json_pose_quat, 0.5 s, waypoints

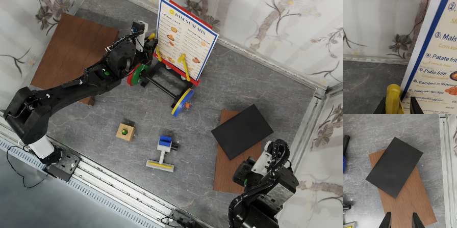R 301 -330 293, 57 1 -82, 2 -100 0, 25. L 540 141 189, 91 -13 -39, -6 -98 19, 28. Camera 203 -118 1022, 16 9 -98, 46 -89 -1
{"right": {"position": [0.301, -0.330, 0.293], "rotation": [0.004, -0.954, -0.012, -0.300], "gripper": 0.025}, "left": {"position": [0.540, 0.141, 0.189], "rotation": [0.097, 0.832, 0.026, 0.545], "gripper": 0.028}}

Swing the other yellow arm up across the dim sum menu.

{"right": {"rotation": [0.003, -0.954, -0.011, -0.299], "gripper": 0.026}, "left": {"position": [0.529, 0.090, 0.207], "rotation": [0.000, 0.821, -0.117, 0.559]}}
